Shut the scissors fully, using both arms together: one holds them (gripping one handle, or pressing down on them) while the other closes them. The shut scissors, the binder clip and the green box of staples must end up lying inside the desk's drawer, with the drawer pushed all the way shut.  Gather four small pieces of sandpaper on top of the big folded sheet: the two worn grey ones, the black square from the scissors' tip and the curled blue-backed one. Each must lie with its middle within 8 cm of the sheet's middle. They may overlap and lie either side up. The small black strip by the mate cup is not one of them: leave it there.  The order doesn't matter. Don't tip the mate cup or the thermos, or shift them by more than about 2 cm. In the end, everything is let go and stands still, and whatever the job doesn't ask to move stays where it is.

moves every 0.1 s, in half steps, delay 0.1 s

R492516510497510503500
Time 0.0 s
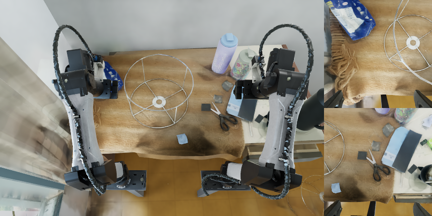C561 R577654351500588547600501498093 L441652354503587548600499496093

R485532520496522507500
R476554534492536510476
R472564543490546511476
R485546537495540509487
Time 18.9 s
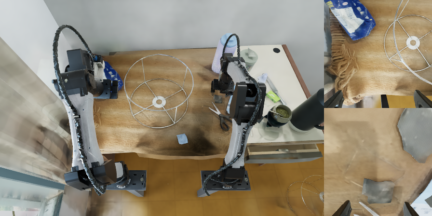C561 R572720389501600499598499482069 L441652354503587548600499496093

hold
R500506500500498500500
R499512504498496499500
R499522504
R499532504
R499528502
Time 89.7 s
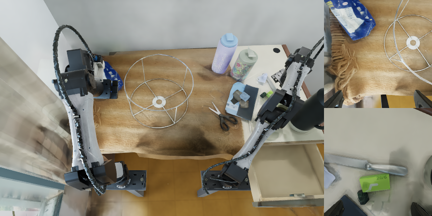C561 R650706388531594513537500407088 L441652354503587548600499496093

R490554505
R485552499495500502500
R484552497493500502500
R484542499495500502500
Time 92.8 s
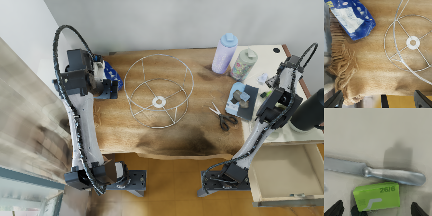C561 R649719389531594511537499407088 L441652354503587548600499496093

hold
R500514500500498500500
R498524499500496500500
R497532501
R501528504500494500500
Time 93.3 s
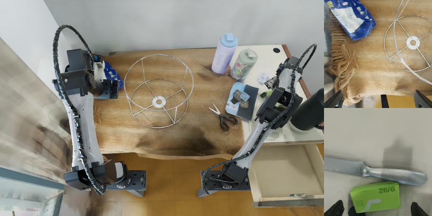C561 R648721388530595510537498407088 L441652354503587548600499496093

R503518510503494499500
R503518510503494499500
R502526507
R500526506
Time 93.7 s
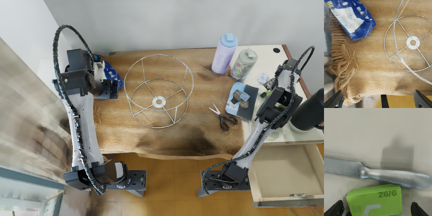C561 R648723388530595510538498407088 L441652354503587548600499496093

R502522507
R502518507
R500518506500496500495
R499520504500496500495
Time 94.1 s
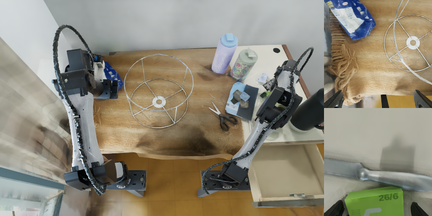C561 R648724389531594511538498408087 L441652354503587548600499496093

R499520504499496502492
R499518504499496502492
R501514504500496500492
R500514506500496500492
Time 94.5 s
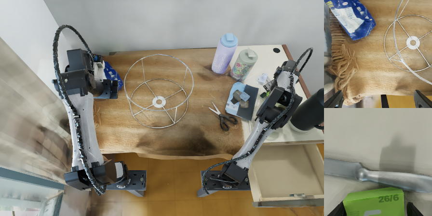C561 R648725389531595511538498408076 L441652354503587548600499496093

R501514504500496500492
R499514502499496502492
R499514502499498502492
R497514501499498502495
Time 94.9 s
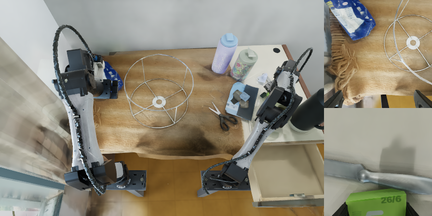C561 R648725389531594512539498408068 L441652354503587548600499496093

R497514501499500502495
R497514501499500502506
R498514499
R498514499
R498514499
R497480503
R498446506
R499414504
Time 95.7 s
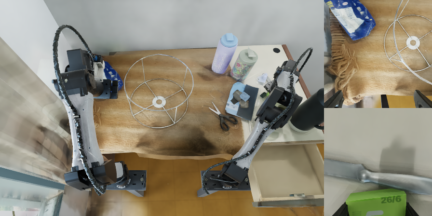C561 R649725389532594512540498408068 L441652354503587548600499496093

R497388501
R484374473497490501500
R469372449495482502500
R456368419496472501500
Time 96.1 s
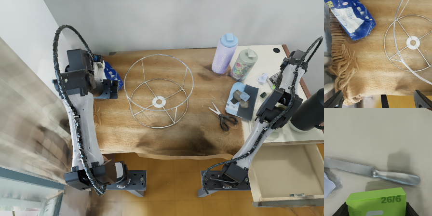C561 R649711391532593515542500409068 L441652354503587548600499496093

R452346405503464497500
R472370429508474494500
R475384426510470489500
R468408415508464488500
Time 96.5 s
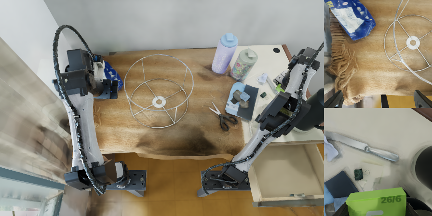C561 R643693379530593519554500416068 L441652354503587548600499496093

R460432402503460491500
R474420411511464487500
R483418426515464482500
R485438452513472486500
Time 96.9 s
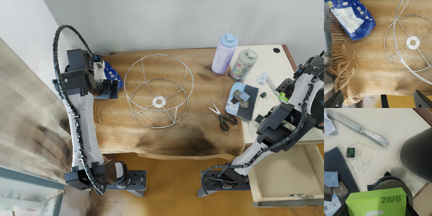C561 R638686363528593523567498425068 L441652354503587548600499496093

R488460449510474489500
R492478442510474489500
R495486422510474489500
R499474442510478489500
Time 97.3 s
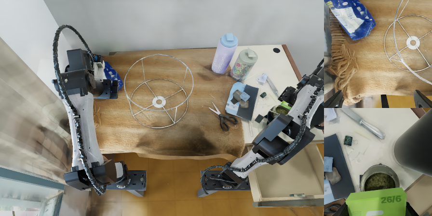C561 R636685354528592528574498433068 L441652354503587548600499496093

R504476453511474487500
R506490453510470491500
R501510437506466494500
R503500448506472494500
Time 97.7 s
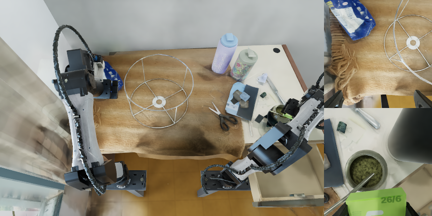C561 R637688340526591531581498441068 L441652354503587548600499496093

R502498456506470494500
R506502458506466494500
R506516447506464496500
R503510454504472495500
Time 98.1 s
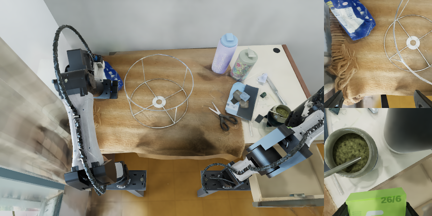C561 R639693330521592533587498450068 L441652354503587548600499496093

R504514459504470495500
R505520460504468495500
R509532448503468499500
R506530458502474501500
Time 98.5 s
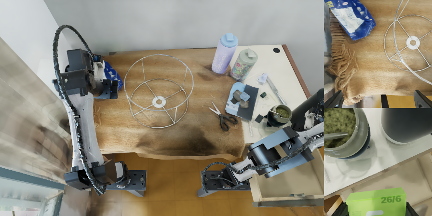C561 R640698321518592535592497460068 L441652354503587548600499496093

R505534461504472501500
R505536461504472501500
R508544452504470501500
R505534461504476501500
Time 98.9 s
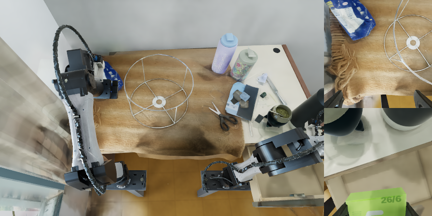C561 R643706312513593535595498470068 L441652354503587548600499496093

R504536463502474501500
R507536462502470501500
R508548452501470503500
R505536461503474503500
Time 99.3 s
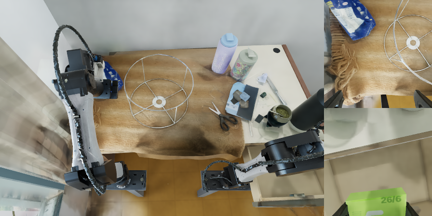C561 R645714303509594534598498481068 L441652354503587548600499496093

R508532465504472501500
R510534463502468501500
R516544455502466501500
R514530465502472501500
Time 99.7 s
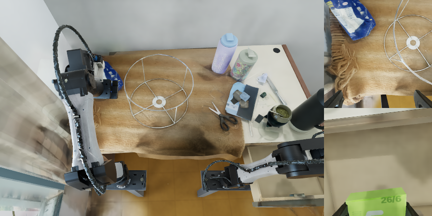C561 R646724295501594533600501493068 L441652354503587548600499496093

R514532465501480498500
R517538463501486496500
R518552453501490498500
R513542462500494500500
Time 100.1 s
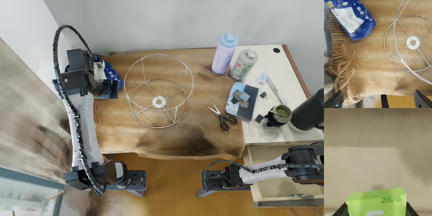C561 R648732289498594534600501502068 L441652354503587548600499496093

R511546474
R512546485
R508554488
R499554489
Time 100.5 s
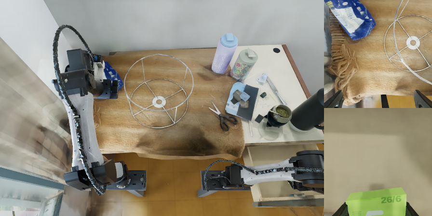C561 R650742285499594533600500504068 L441652354503587548600499496093

R495536490
R494528494
R494522498
R490524499
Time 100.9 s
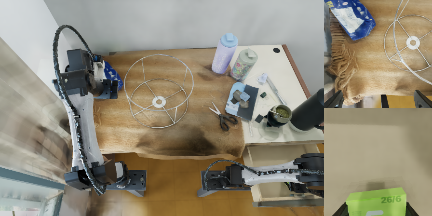C561 R651748284500594533600498505068 L441652354503587548600499496093

R487522500502500507500
R487520500502500507500
R487518500502500507500
R485518501502502507500
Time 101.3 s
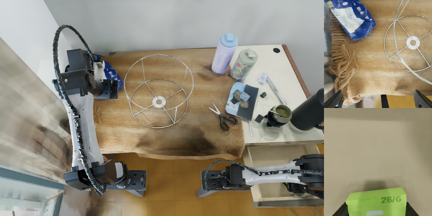C561 R651752283500594533600498505068 L441652354503587548600499496093

R483518500502502507500
R483512500504502508500
R487506500504502508514
R487502500504502508513
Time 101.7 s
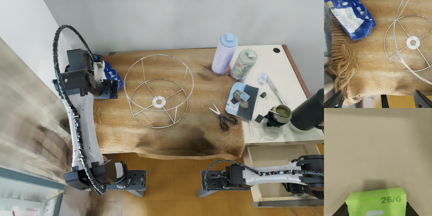C561 R651754283501594533600497505070 L441652354503587548600499496093

R487502502504502508508
R487500502504500508500
R485498501503500510500
R485498501503500510500
